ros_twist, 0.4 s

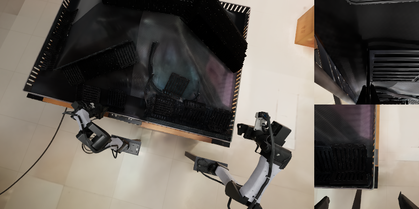R 281 -351 315, 47 2 -88, 3 -100 -1, 92. L 226 498 75, 51 -36 -78, 84 1 54, 4. Camera 116 105 1134, 20 5 -98, 24 -97 0

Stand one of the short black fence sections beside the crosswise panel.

right_twist: {linear: {x: 0.000, y: 0.000, z: 0.000}, angular: {x: 0.00, y: 0.00, z: 0.00}}
right_gripper: {position: 0.092}
left_twist: {linear: {x: 0.000, y: 0.000, z: 0.001}, angular: {x: -0.01, y: 0.00, z: 0.01}}
left_gripper: {position: 0.019}
